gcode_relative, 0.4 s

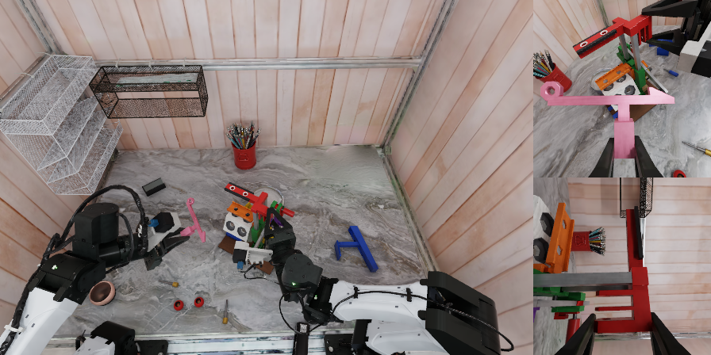R 256 -72 240, 97 26 2, -2 -1 100, 47. L 212 141 249, 47 -75 -47, -88 -41 -22, 17. Camera -115 -55 858, 63 -1 -77, -3 -100 -1

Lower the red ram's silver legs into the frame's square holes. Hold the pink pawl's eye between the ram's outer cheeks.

T1 G91 G1 X0.1 Y0.0 Z-6.3 A0.0 B0.0 C0.0 S33.2
T2 G91 G1 X0.0 Y0.0 Z0.0 A0.0 B0.0 C0.0 S2.0
